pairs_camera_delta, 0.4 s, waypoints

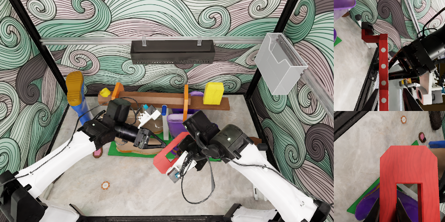R 46 164 663, -46 40 79, -66 -75 0, 21. L -17 114 650, 94 34 4, 8 -10 -99, 35. Camera 888, -1 -64 -77

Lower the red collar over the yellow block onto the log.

R: position x=+0 y=+0 z=+1 rotation rx=+0.0 ry=+0.2 rz=+0.0 grip=-21 | L: position x=+18 y=+6 z=+12 rotation rx=+0.0 ry=-1.1 rz=-1.1 grip=-1
